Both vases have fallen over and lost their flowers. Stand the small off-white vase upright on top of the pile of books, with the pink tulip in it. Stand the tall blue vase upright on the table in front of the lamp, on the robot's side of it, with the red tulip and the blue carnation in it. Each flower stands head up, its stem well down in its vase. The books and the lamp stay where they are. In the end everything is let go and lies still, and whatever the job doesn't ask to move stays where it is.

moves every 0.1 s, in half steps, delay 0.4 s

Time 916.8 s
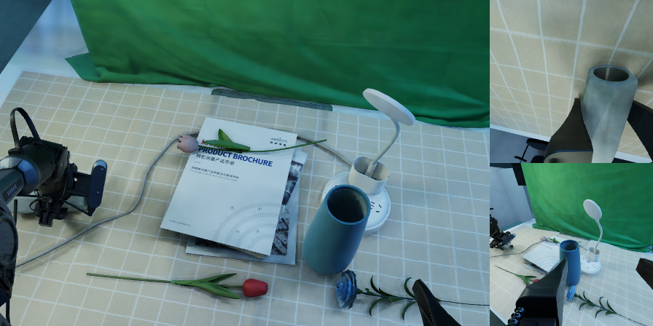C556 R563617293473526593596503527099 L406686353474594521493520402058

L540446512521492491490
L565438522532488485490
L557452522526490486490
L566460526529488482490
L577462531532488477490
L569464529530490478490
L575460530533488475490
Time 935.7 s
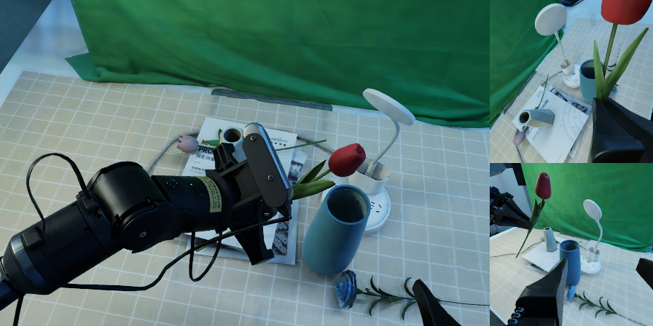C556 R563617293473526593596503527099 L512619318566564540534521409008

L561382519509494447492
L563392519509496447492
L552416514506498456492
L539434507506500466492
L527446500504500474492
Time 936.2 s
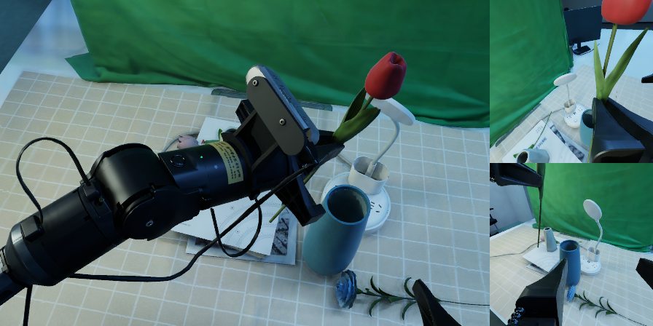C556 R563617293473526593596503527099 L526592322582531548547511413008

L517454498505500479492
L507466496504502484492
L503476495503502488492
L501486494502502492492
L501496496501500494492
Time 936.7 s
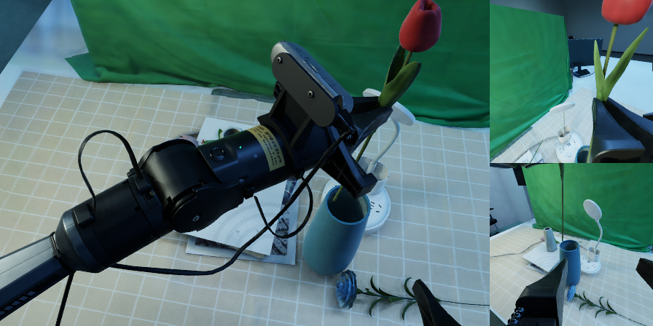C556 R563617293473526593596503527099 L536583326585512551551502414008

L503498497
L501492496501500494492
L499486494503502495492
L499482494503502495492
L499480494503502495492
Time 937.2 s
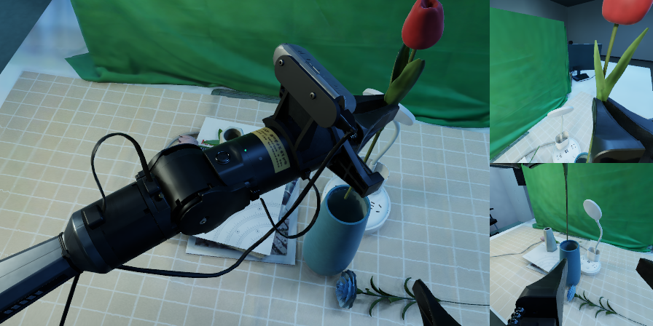C556 R563617293473526593596503527099 L537583326586508551551500414008

L497480493
L497480495
L497482495
L497484495
L497484497
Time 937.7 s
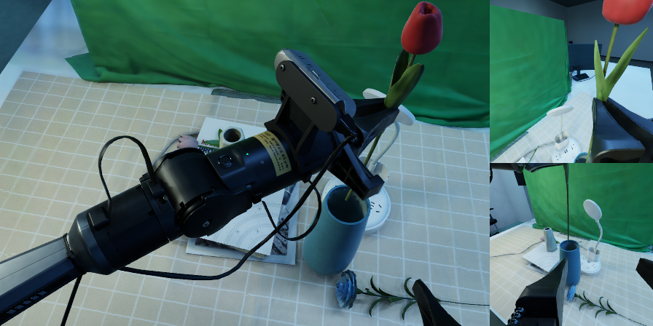C556 R563617293473526593596503527099 L538584326586508551551499414008

L497486497
L497488497
L499490498
L499494498
hold
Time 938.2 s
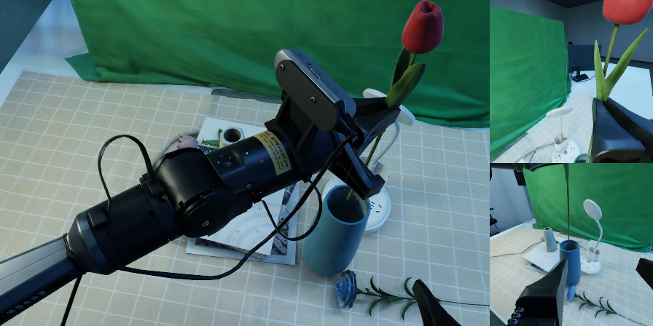C556 R563617293473526593596503527099 L538583326586507550550499414008

hold
hold
hold
L502512499
L503522495
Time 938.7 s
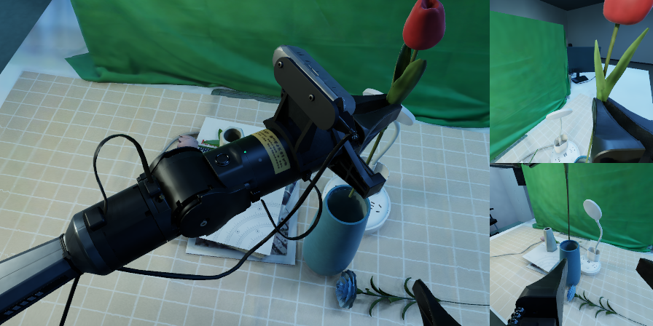C556 R563617293473526593596503527099 L538582325586505550550499414008

L505536497497500503492
L506548499497500505492
L506558501
L506562501
L503578503
L501586502
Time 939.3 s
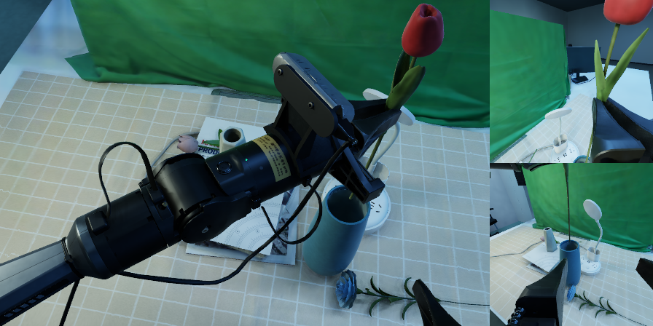C556 R563617293473526593596503527099 L538584325586505550550499414008

L499568504
L498568510496496501492
L498578518494494501492
L498568518493494503492
L498580524489494504492
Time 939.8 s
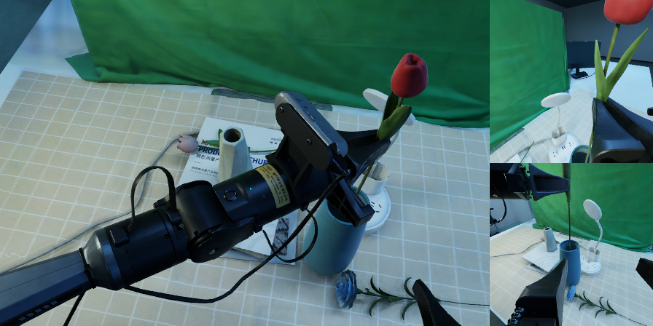C556 R563617293473526593596503527099 L539597324586507550550499413008

L500588527485494503492
L499576522487494503492
L499580520485498503492
L500576518487498501492
L500574516485500501492
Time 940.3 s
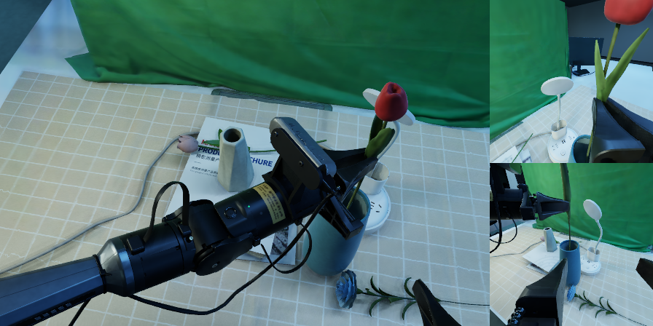C556 R563617293473526593596503527099 L538608326585507552552496415008

L499570512489500504492
L501562506491502504492
L501554504493502503492
L499548506493500503492
L499540506493500503492
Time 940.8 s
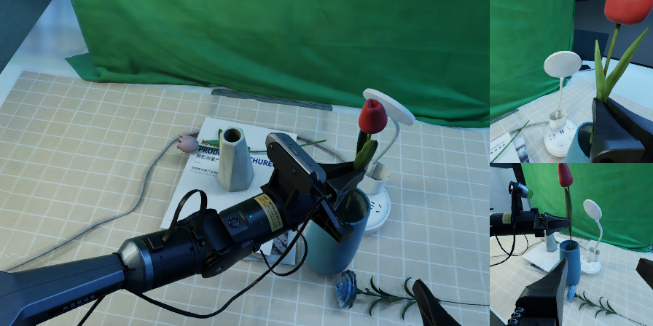C556 R563617293473526593596503527099 L538620329585510552553488416008

L499538506495500503492
L499538504495500505492
L497540503495500505492
L497542503495500505492
L497538503
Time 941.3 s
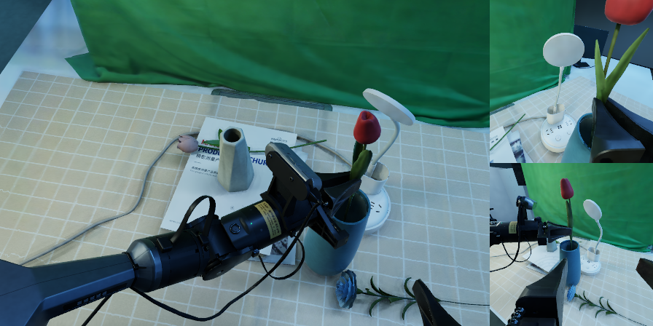C556 R563617293473526593596503527099 L538626329586511550552485416008

L497530503497500503540
L497524505497500503540
L497522505497500505540
L497524505497498505526
L497524505497498505512
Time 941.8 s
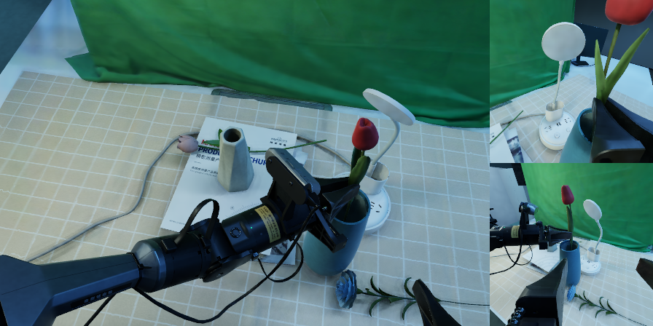C556 R563617293473526593596503527099 L538629329586512549551484415013

L497522503
L497516503
L497510503
L500504502
hold
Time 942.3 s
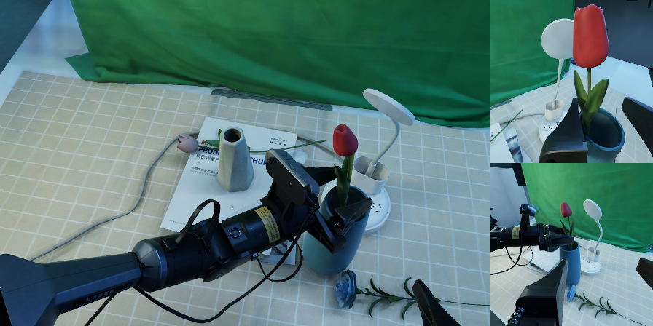C556 R563617293473526593596503527099 L538630329586513549550484415063

hold
hold
hold
L475496486
L447490471
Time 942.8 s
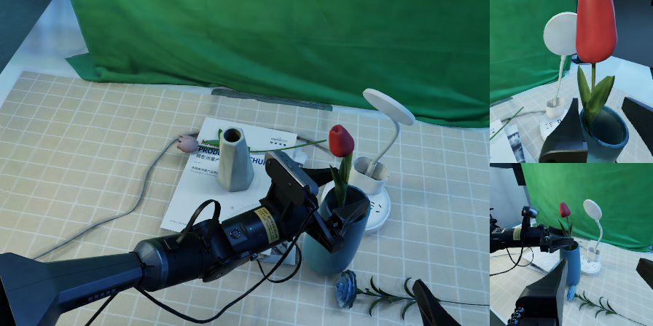C556 R563617293473526593596503527099 L538632329586514550551483416063

L453488474
L447480473
L439478469500498498500
L434482482493492496500
L438486500482486496500
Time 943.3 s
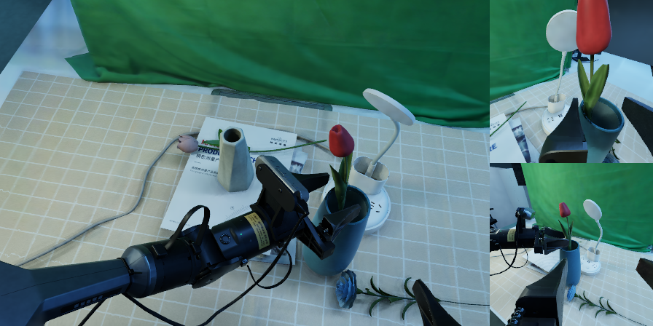C556 R563617293473526593596503527099 L534632327585515550552484416063

L445494524471480493500
L448500539463476493500
L452504546457472492500
L457502549457472490500
L459496550460470488500
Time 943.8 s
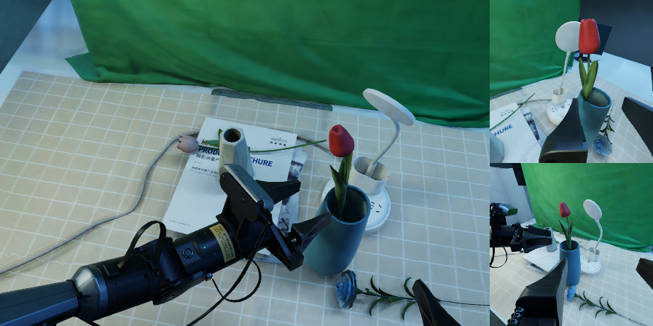C556 R563617293473526593596503527099 L522630323583517552555480419063

L462494548460470488500
L460496548462470489521
L460498548462468489521
L460500546462468489511
L462504547461468491500
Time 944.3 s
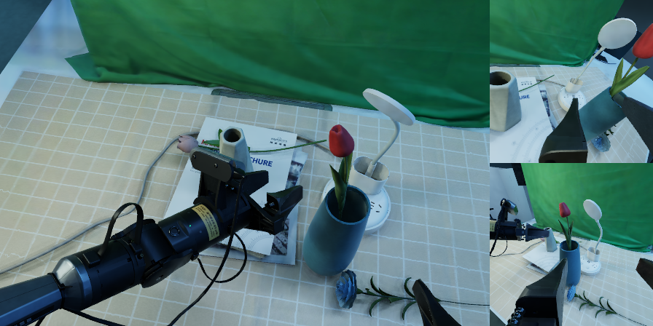C556 R563617293473526593596503527099 L513634333572532561569457441063

L465508545461466491500
L465512545461466491500
L465512545461464491500
L465512545465464494500
L467512544465464494500
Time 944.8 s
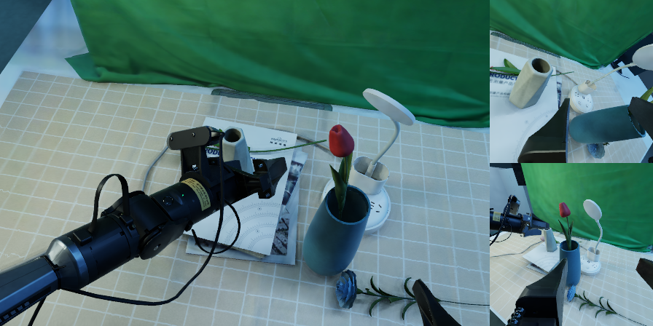C556 R563617293473526593596503527099 L505635342560546566576441472084

L465512543465464494500
L465514543466464494500
L466514541466462494500
L466518539467460492500
L466518539467460492500
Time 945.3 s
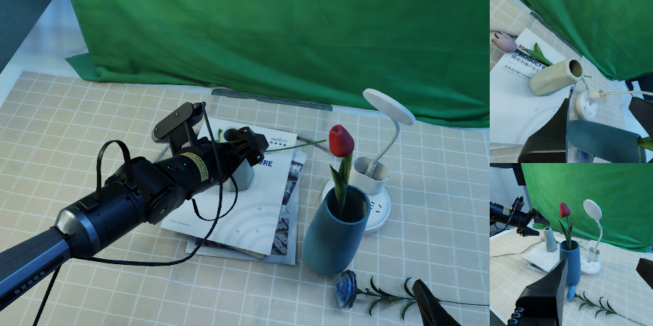C556 R563617293473526593596503527099 L498639350546561564575435509084

L466520539467460492500
L466520539467460492500
L468522540467460492500
L468522538469458493500
L466522537469458493500
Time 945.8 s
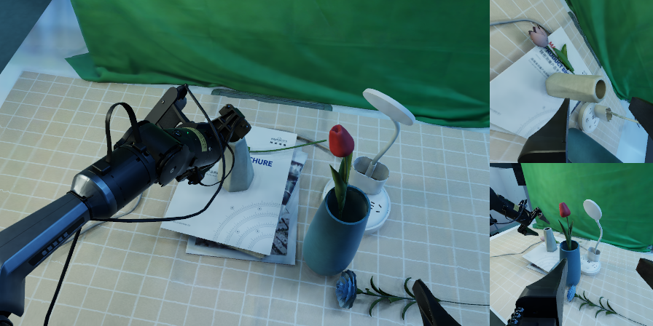C556 R563617293473526593596503527099 L491643358532575558566439543084

L465522537469458493500
L464522539471458493500
L463524536471456493500
L465524533473460494500
L471524528477464494500
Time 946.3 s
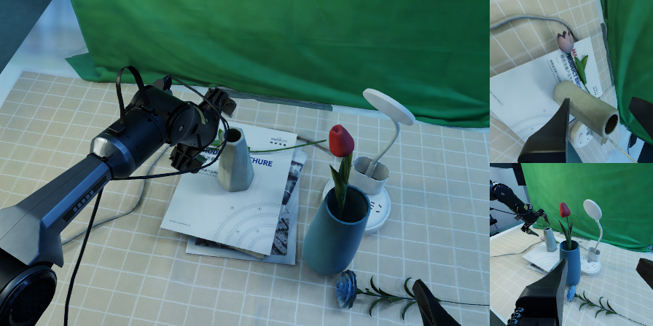C556 R563617293473526593596503527099 L485649366520586547548450572084

L476520523481472495500
L484510515488480497500
L489508510492486498500
L492508508494490499500
L491510510496490499500
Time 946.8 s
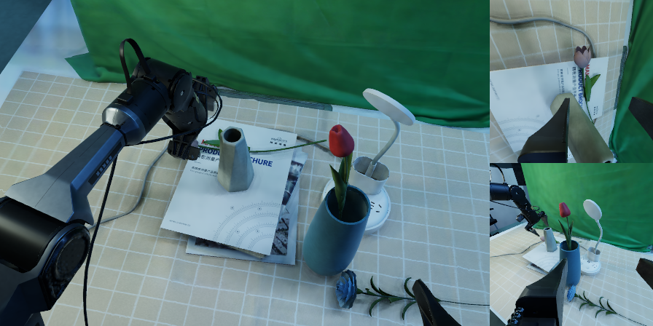C556 R563617293473526593596503527099 L479655373512593534525464590084

L491510510496492499500
L493510511496492499500
L493508511496492499500
L494506507496492499500
L495500505498494500500
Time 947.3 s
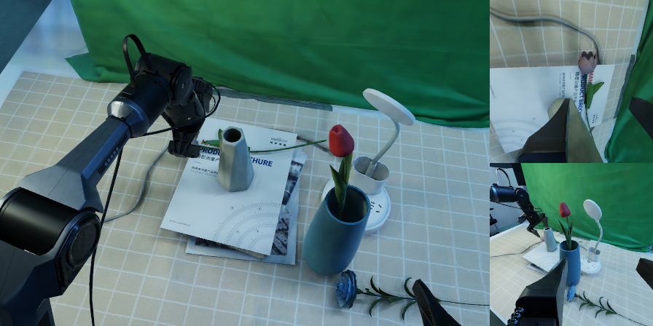C556 R563617293473526593596503527099 L478659375511595529518469593084

L495496503
L495492503
L495492503
L495492503
L498494501
